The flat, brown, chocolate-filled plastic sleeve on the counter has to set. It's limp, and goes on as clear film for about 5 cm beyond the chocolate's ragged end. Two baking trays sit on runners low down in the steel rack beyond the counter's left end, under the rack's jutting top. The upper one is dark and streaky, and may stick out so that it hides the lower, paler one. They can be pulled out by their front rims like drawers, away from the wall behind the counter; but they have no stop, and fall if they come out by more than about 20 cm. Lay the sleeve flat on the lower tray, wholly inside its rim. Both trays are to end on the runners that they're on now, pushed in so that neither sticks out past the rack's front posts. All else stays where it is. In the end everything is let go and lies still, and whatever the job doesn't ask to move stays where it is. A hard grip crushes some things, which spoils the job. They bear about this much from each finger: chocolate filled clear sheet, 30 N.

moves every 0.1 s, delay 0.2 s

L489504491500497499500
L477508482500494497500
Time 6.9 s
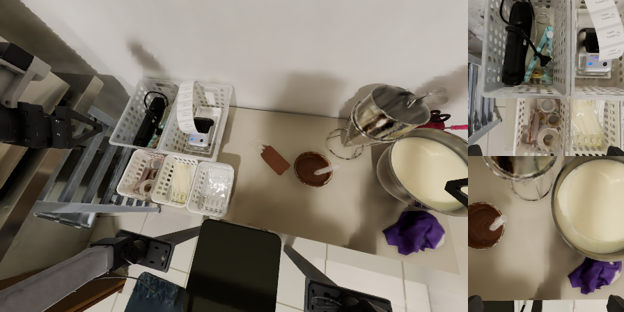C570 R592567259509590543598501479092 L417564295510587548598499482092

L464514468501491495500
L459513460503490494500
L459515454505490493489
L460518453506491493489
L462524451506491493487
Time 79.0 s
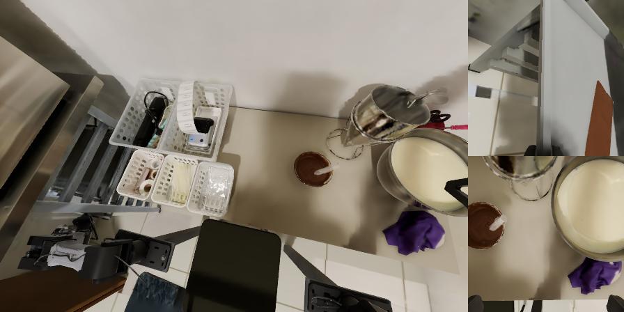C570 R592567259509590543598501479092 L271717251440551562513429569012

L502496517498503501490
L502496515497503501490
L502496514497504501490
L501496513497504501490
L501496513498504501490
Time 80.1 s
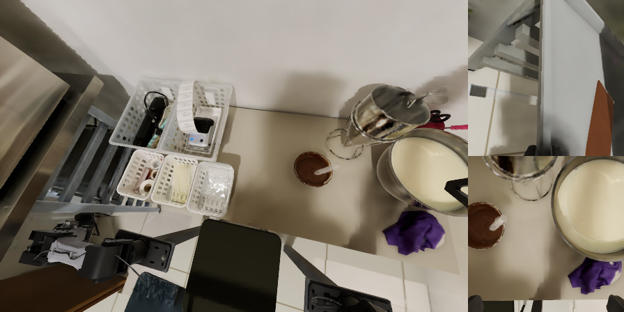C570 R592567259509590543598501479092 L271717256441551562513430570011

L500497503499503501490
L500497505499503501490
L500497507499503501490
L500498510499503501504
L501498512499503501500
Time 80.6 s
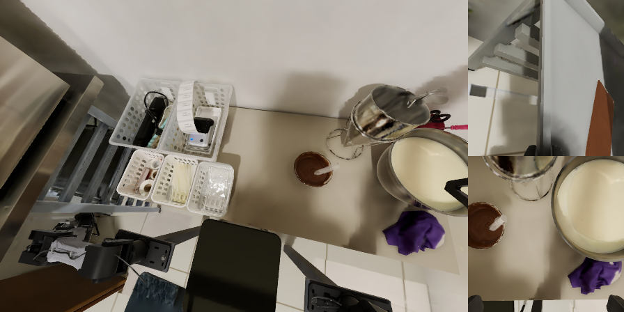C570 R592567259509590543598501479092 L272716256441551562513430570011

L501498515499503501490
L501497516
L501497516499502501504
L501498516
L501498515
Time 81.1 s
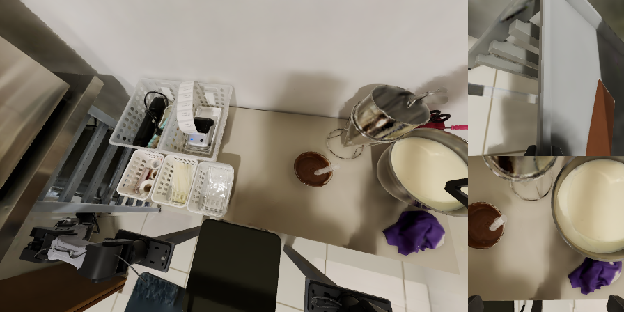C570 R592567259509590543598501479092 L272717260442552563514430570011

L501498515500500501490
L501499514
L501499513500499502504
L501499512
L500499510
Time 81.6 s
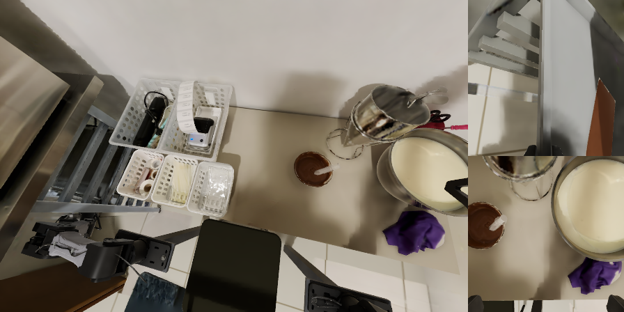C570 R592567259509590543598501479092 L273717265443552563515430570011

L499499506499499502490
L499499503
L498499501499499502504
L498500501
hold
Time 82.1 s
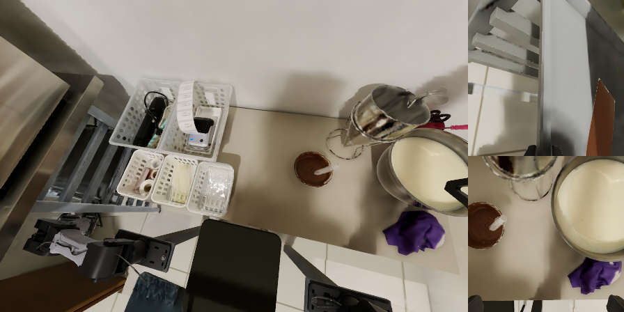C570 R592567259509590543598501479092 L274717268443552563514430570011

L498499501499499502490
L498499501
L498499500499499501504
L498499499
L498499498499499501490
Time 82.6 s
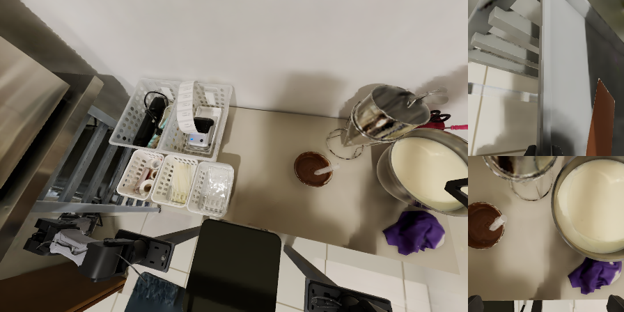C570 R592567259509590543598501479092 L274717269443552563514430570011

L498500498
L497500498499499501504
L497499498
L497500498499499501539
L497499498499499501539
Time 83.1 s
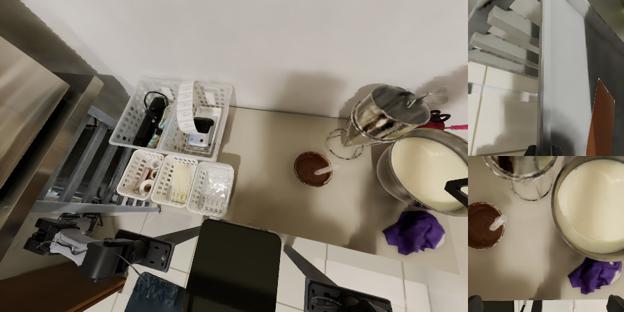C570 R592567259509590543598501479092 L274717269443552563514430570011

L497500496499499502524
L494500490498497502500
L494500488498497502500
L494500490498497502500
L490496487498497502500
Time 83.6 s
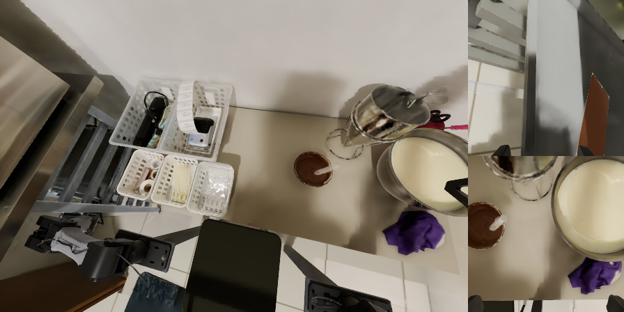C570 R592567259509590543598501479092 L275716272444551565515429569050

L487493485498498502500
L484489482
L482485481498501502500
L482482477499504503500
L481478474500508504500
L486478467501512505500
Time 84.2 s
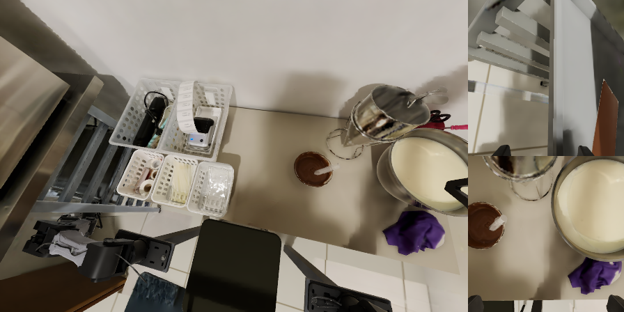C570 R592567259509590543598501479092 L274717265443553563513430570050

L493481462501515505500
L503486460502516505500
L511490460502518504500
L516491466502518503500
L519492471502518503500
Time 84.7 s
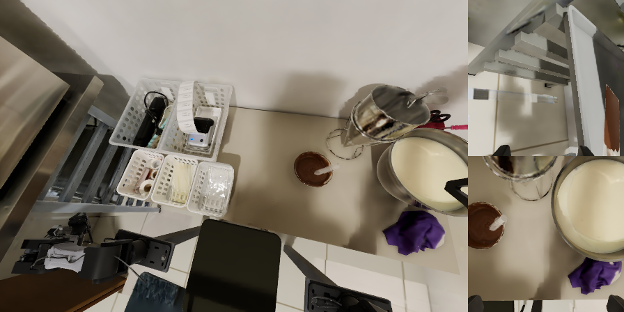C570 R592567259509590543598501479092 L270713248446549568522430568050

L521494479502516501500
L521495485502514500500
L517496495502511499500
L512496502502508499500
L507495506502506499500
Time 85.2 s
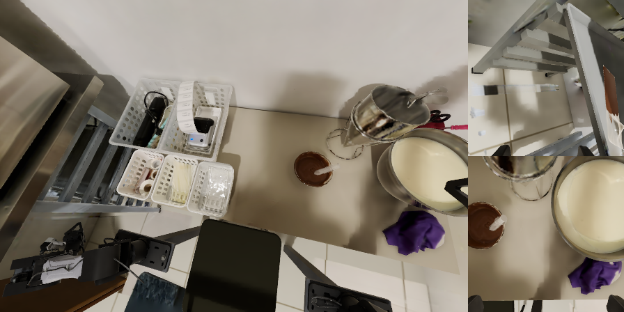C570 R592567259509590543598501479092 L273710234453547575534432565050

L504494506503505500500
L503493506503504499500
L502493506503504499500
L501495505502503499500
L500495503
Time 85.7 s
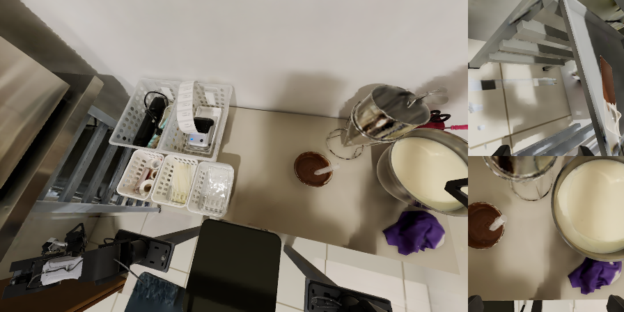C570 R592567259509590543598501479092 L276711234457547577536431563050

L501499502
L502501501
hold
hold
hold
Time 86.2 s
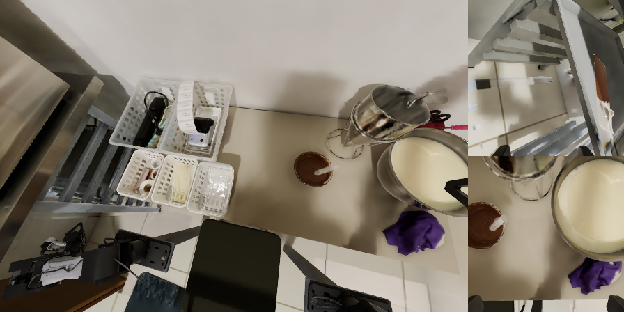C570 R592567259509590543598501479092 L276709235458546578537430561050

hold
hold
hold
hold
hold
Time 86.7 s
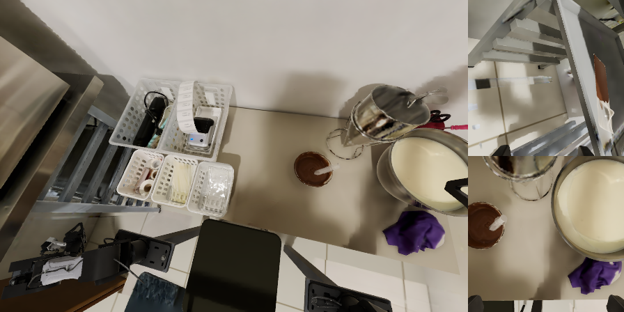C570 R592567259509590543598501479092 L276709235459546578537430561050

hold
hold
hold
hold
hold
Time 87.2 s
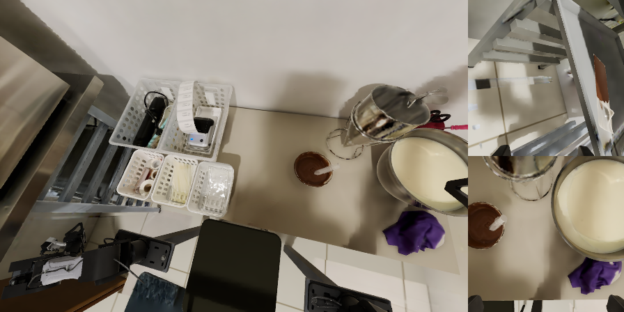C570 R592567259509590543598501479092 L276709235458546578537430561050

hold
hold
hold
hold
hold
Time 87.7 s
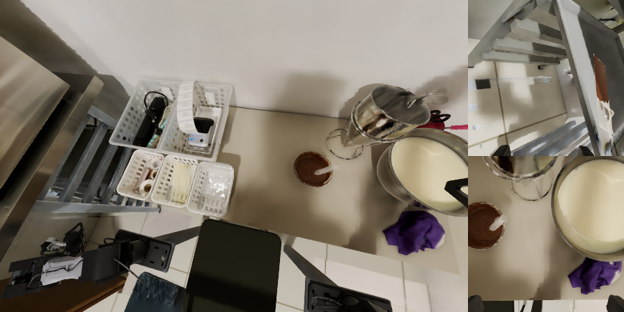C570 R592567259509590543598501479092 L276709235458546578537430561050

done
